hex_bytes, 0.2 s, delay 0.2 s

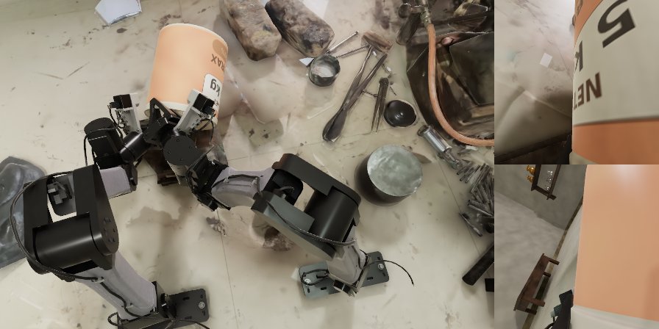R -197 600 352, -47 0 88, 43 87 22, 7. L -213 725 381, 47 36 80, 80 -55 -23, 6. Camera 787, 0 94 33, 100 0 0

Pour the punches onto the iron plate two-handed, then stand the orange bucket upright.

7D08157DD84A81F7AEFFF8067F68087C8870831FFF
